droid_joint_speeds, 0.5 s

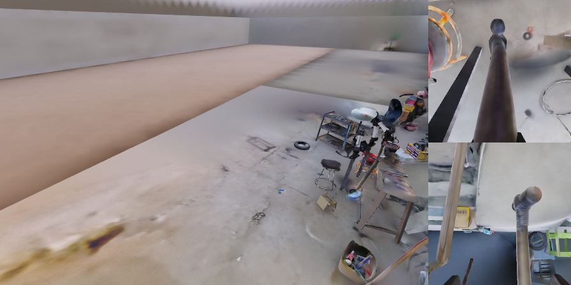R joints 113 132 70 -29 53 -91, -14 79 647, 74 30 -59, -39 92 -1, 69. L joints -28 75 51 -65 0 -40, 179 216 777, 2 0 -100, 21 -98 1, 22. Camera 933 -3725 2513, -70 52 -49, 59 80 0

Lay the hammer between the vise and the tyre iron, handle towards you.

[0.00, 0.00, 0.00, 0.00, 0.00, 0.00, 0.26, -0.79, 0.04, 0.02, 0.01, -0.01, 0.26, 1.00]
